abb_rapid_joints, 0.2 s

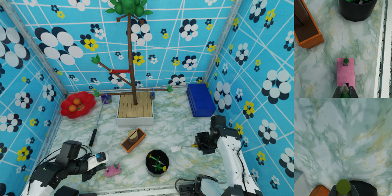R joints -19 62 47 -64 -16 66, 195 -323 120, 24 21 -95, -96 -8 -26, 14. L joints -20 40 32 -54 35 49, 126 157 132, 16 -67 -73, -97 -23 0, 8. Camera -65 -43 839, 65 -4 -76, -7 -100 -1
T_ROB_R: MoveAbsJ [-19.0,62.3,46.6,-64.5,-16.0,66.3], vmax, fine, tool0;
T_ROB_R: g_MoveTo 14.4;
T_ROB_L: MoveAbsJ [-19.6,40.3,31.6,-54.0,35.3,48.8], vmax, fine, tool0;
T_ROB_L: g_MoveTo 8.5;

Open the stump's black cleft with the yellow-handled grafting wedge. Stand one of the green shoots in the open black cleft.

T_ROB_R: MoveAbsJ [-9.0,56.7,49.9,-63.5,-11.0,71.5], vmax, fine, tool0;
T_ROB_R: g_MoveTo 0.0;
T_ROB_L: MoveAbsJ [-19.5,41.8,36.3,-55.7,35.6,46.9], vmax, fine, tool0;
T_ROB_L: g_MoveTo 0.0;
